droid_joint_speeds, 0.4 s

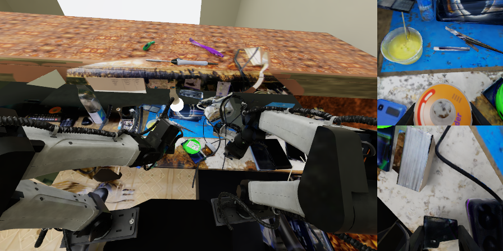R joints -10 71 37 -50 -10 -56, 200 -235 42, 14 16 -98, 73 -69 0, 40. L joints -49 82 33 -2 -27 -30, 272 34 55, 71 -12 -70, -17 -99 -1, 54. Camera -83 1 553, 65 -12 -75, -12 -99 5

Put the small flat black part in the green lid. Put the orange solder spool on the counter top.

[-0.03, 0.01, 0.05, -0.02, 0.00, 0.00, 0.74, 0.00, 0.00, 0.00, 0.00, 0.00, 0.00, 0.63]
